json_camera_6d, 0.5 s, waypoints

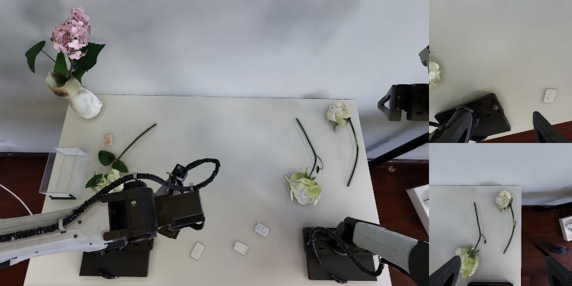R 404 -81 541, 0 -12 99, 100 2 0, 94. L -124 168 628, -3 21 98, 90 43 -7, 69. Camera 786, 1 -35 -94
{"right": {"position": [0.404, -0.081, 0.541], "rotation": [0.018, -0.993, -0.120, 1.000, 0.018, -0.002], "gripper": 0.094}, "left": {"position": [-0.124, 0.168, 0.628], "rotation": [0.434, -0.879, 0.197, 0.900, 0.430, -0.066], "gripper": 0.069}}

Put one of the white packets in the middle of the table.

{"right": {"position": [0.404, -0.081, 0.541], "rotation": [0.018, -0.993, -0.120, 1.000, 0.018, -0.002], "gripper": 0.094}, "left": {"position": [-0.042, 0.288, 0.687], "rotation": [0.480, -0.818, 0.317, 0.877, 0.455, -0.156], "gripper": 0.068}}
